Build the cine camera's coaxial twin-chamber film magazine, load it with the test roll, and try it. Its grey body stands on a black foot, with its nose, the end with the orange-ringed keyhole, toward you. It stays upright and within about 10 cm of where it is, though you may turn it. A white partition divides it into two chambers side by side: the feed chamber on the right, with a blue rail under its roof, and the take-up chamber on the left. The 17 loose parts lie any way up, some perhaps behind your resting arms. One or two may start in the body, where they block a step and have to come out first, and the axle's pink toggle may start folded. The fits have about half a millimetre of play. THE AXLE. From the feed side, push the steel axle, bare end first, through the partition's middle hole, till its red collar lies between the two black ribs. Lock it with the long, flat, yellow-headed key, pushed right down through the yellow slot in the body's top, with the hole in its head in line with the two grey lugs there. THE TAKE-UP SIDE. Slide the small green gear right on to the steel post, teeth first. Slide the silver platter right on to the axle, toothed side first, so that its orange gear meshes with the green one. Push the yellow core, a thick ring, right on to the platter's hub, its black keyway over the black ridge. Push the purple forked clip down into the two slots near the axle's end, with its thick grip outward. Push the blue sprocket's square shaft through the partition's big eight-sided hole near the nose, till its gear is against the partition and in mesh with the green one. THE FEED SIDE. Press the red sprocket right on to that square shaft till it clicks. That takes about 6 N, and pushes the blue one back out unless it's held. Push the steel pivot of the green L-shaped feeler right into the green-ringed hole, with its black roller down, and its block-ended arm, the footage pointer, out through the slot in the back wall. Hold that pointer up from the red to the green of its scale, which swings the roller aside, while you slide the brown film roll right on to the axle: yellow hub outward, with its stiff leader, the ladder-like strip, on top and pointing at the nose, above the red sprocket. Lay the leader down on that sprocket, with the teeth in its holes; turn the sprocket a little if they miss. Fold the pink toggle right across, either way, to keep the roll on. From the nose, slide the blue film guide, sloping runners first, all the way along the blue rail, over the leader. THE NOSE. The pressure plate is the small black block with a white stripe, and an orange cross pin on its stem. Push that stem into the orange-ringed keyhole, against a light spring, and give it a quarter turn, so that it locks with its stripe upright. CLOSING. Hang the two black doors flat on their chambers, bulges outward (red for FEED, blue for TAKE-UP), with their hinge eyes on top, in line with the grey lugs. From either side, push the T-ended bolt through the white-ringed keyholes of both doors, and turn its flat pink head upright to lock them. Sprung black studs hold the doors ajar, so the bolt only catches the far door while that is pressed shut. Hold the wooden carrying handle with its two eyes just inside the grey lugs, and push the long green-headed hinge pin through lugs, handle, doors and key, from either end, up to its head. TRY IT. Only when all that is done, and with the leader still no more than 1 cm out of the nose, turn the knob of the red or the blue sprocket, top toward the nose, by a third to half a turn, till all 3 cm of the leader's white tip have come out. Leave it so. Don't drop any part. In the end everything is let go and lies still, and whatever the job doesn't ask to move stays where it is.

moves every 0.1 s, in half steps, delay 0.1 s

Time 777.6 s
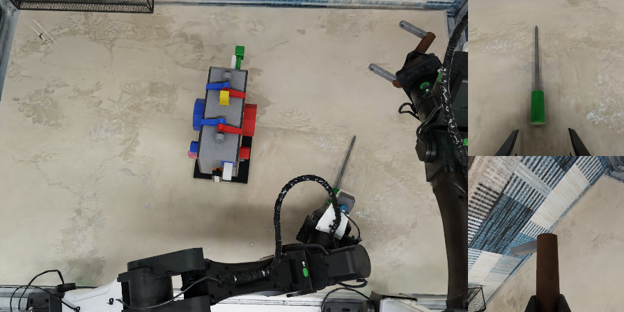C572 R580681350508550586564564457017 L554741292537556574590497457036

L490524499510490503500
L490526499510490503500
L490526499510490503500
L489522501507492504500
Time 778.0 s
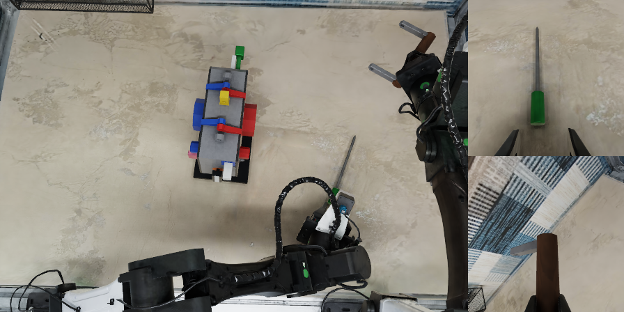C572 R580681350508550586564564457017 L554743292536555575591497458036

L491512502505494503500
L493500504
L495498505
hold
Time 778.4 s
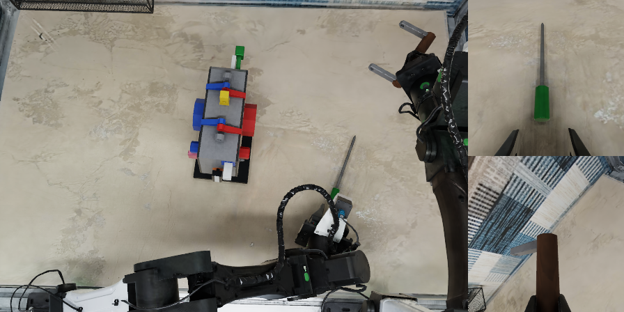C572 R580681350508550586564564457017 L553744292533553578592499461036

hold
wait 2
L504510516
L507518529
L509520529
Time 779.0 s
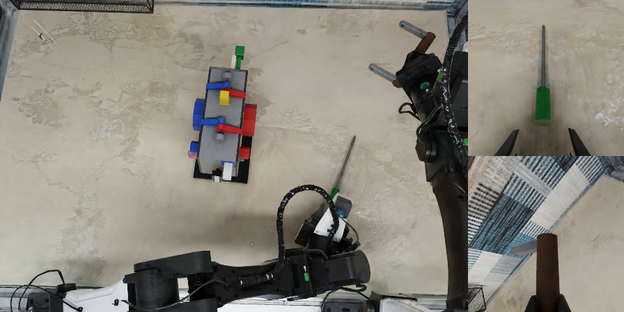C572 R580681350508550586564564457017 L553745293533553578592499461036

L512520534
L516512531
L520506526
L520506520
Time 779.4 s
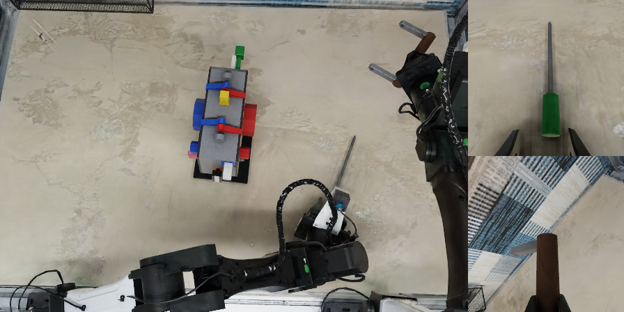C572 R580681350508550586564564457017 L553748297531553579593500463036

L517506515
L516508517
L516508517
L518510519
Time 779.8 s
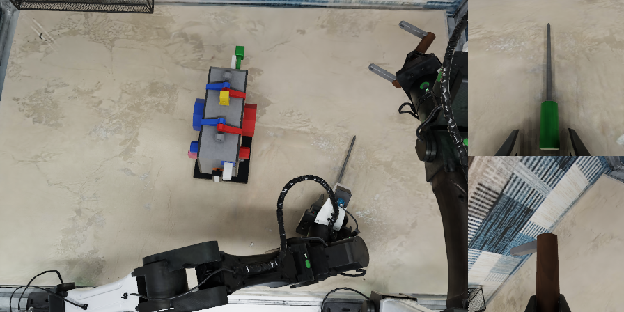C572 R580682350508550586564564457017 L554749299532553579593500462036

L514506516
L512504509
L511500505
L511500505
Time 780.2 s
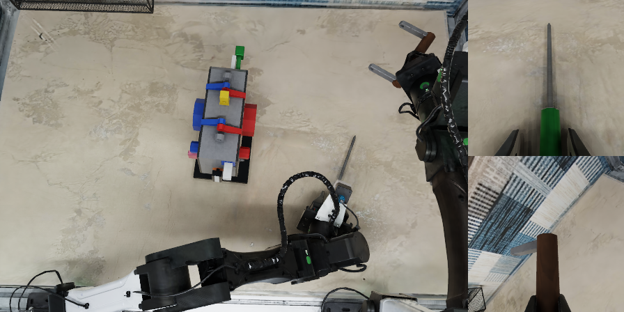C572 R580682350508550586564564457017 L555750301532553579593500462036

L511500505
L511500505
L509500505
L505500503
hold
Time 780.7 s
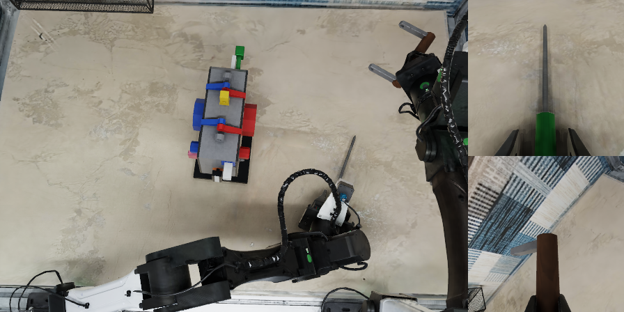C572 R580682350508550586564564457017 L556750301533553578592499461036

hold
L500500500500498500464
L500500500500498500464
L498500499500498500485
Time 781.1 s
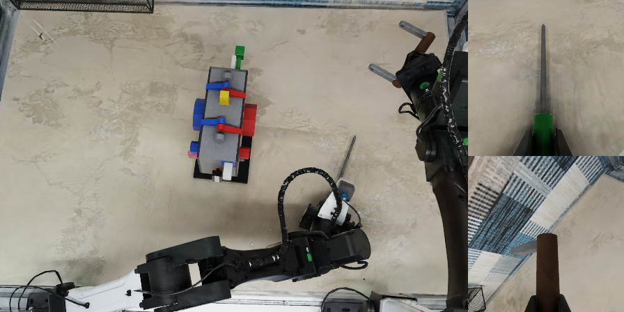C572 R580682350508550586564564457017 L556750301534554577592499460015

L496500499500498500485
L496500499500498500485
L496478499
L496456499
L496434499
L496414499
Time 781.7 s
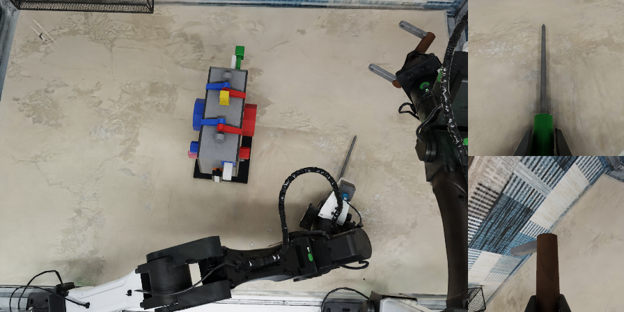C572 R580682350508550586564564457018 L556750301533554577592501460015

L498416499
L502422501502498492490
L506432502503498490490
L504442501503498490490
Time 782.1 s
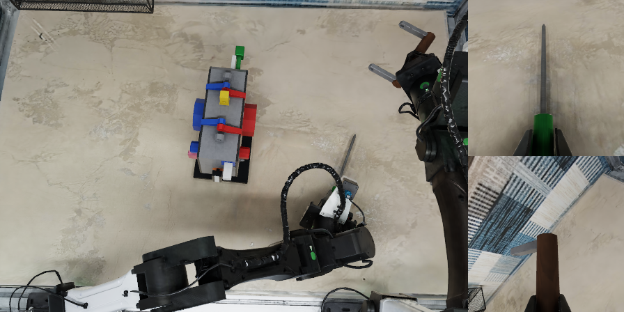C572 R580682350508550586564564457018 L555746301531556577592503460015

L506444502503498490490
L508442502503498488490
L508446502503498488490
L508456500503498490490
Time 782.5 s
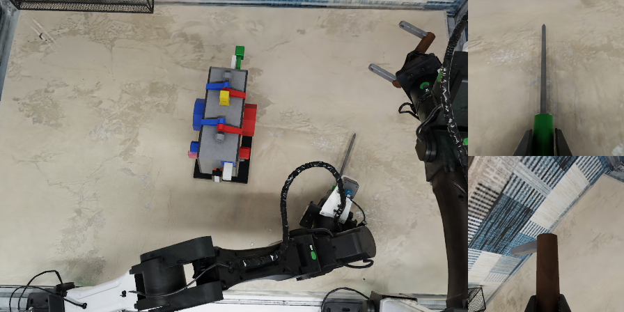C572 R580682350508550586564564457018 L556742301532555577592501461015

L504478501
hold
L494512500
L494514498
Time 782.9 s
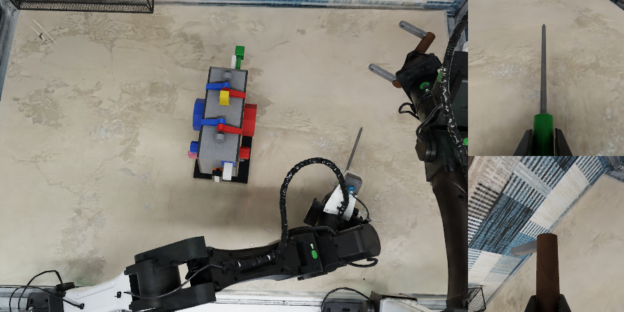C572 R580682350508550586564564457018 L557737302534554577592498461016

L496514499
L496514501
L496514501
L496512499
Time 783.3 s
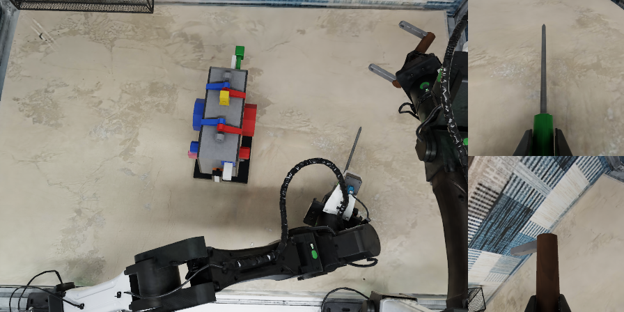C572 R580682350508550586564564457018 L556737302533553578592499462016

L499512498
L496512499
L496512499
L492494523498500506490
L486476546495500509490
L483458564493500511490
L491454556495502505490
L492444554493504504490
